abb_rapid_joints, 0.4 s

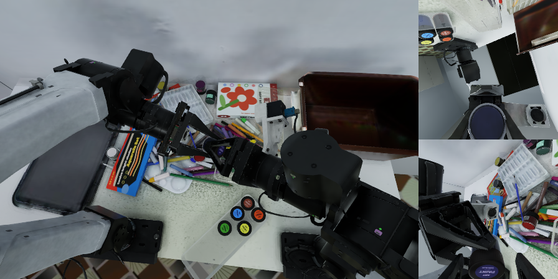R joints 51 46 27 -8 -8 66, 173 11 188, 45 77 -45, 8 -53 -84, 59. L joints -15 82 52 -58 68 -74, 181 27 187, -23 -90 -37, 89 -35 29, 33. Camera 50 2 557, 36 8 -93, 8 -100 -5
T_ROB_R: MoveAbsJ [51.1,45.8,26.8,-7.9,-7.5,66.2], vmax, fine, tool0;
T_ROB_R: g_MoveTo 59.0;
T_ROB_L: MoveAbsJ [-15.4,82.0,52.5,-58.5,68.2,-73.9], vmax, fine, tool0;
T_ROB_L: g_MoveTo 33.1;

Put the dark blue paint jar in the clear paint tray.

T_ROB_R: MoveAbsJ [51.2,46.6,27.3,-8.2,-7.6,65.6], vmax, fine, tool0;
T_ROB_R: g_MoveTo 25.6;
T_ROB_L: MoveAbsJ [-15.5,82.0,52.4,-58.5,68.2,-73.9], vmax, fine, tool0;
T_ROB_L: g_MoveTo 22.9;
